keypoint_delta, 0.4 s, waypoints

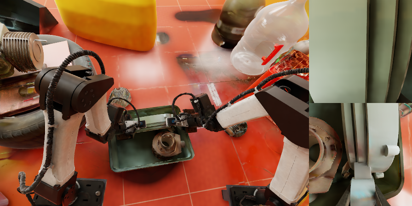R 153 667 259, -48 84 24, -9 -32 94, 32. L -67 711 248, 44 82 35, 18 30 -94, 66. Camera 797, 6 88 47, 100 -6 0

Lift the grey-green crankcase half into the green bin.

R504495521499487548506505487 L482509503465497552475518473
